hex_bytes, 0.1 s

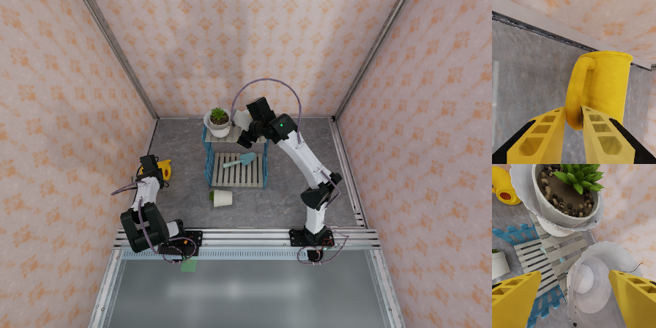R -7 645 534, -44 70 56, 42 -39 82, 93. L -454 900 420, -40 85 35, -14 -43 89, 20. Camera 985, 0 87 50, 100 1 0

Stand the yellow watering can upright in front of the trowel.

80480578F80080080000281B82174B81281B84BFFF
